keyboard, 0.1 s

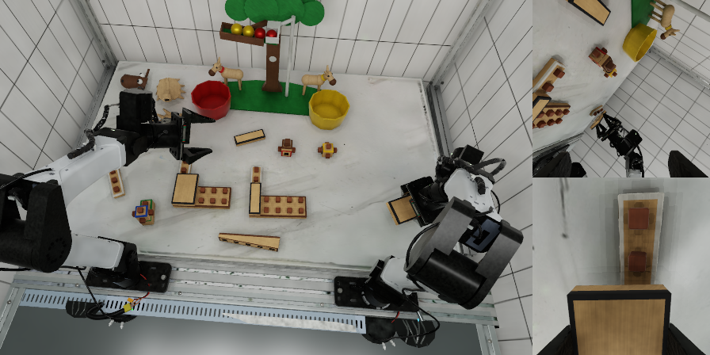R 390 785 342, -3 98 21, 35 21 -91, 63. L -139 662 479, 84 43 33, 15 -77 62, 75. Camera 847, 1 88 48, 100 -1 0

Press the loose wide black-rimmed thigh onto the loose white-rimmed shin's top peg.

R> f2 x42 L> x1
